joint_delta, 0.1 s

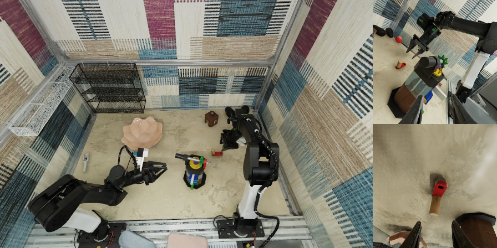R joints -3 108 87 -64 -19 82, 373 -272 94, 8 33 -94, -99 -6 -11, 39. L joints -35 85 13 78 39 -41, 214 27 186, 27 -96 10, -78 -16 61, 35. Camera -132 -73 893, 64 -1 -77, -3 -100 -1

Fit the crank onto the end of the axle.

R513536503507515608501 L500500500500500500499
